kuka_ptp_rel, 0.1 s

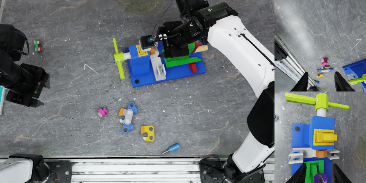R joints 23 107 90 -52 -22 -79, 374 -76 148, 15 48 -86, 94 22 28, 47. L joints -5 76 69 -84 9 -78, 211 264 174, 0 -16 -99, 96 -28 4, 47. Camera 3 6 815, 32 -1 -95, -1 -100 1

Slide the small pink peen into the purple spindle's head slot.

R: PTP_REL {A1 0.01, A2 0.00, A3 -0.08, A4 0.02, A5 -0.01, A6 0.01}
R: GRIP(47.3)
L: GRIP(47.2)
